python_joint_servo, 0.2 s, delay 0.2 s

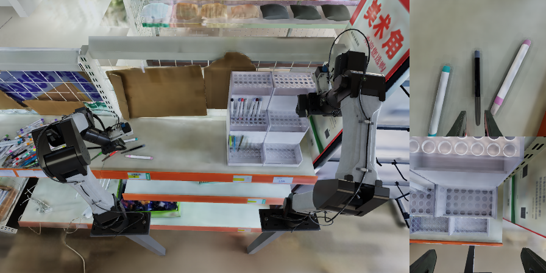R joints -13 76 98 -85 -5 -11, 271 -357 312, 45 -1 -89, -1 -100 0, 92. L joints 22 103 62 -50 30 92, 311 345 50, 17 -47 -87, -94 -35 0, 22. Camera -195 -2 888, 54 0 -84, -2 -100 -1
right.servo_j([-0.230, 1.335, 1.706, -1.477, -0.095, -0.199])
right.gripper.move(0.092)
left.servo_j([0.382, 1.805, 1.090, -0.875, 0.521, 1.599])
left.gripper.move(0.022)

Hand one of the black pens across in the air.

left.servo_j([0.343, 1.844, 1.048, -0.788, 0.518, 1.554])
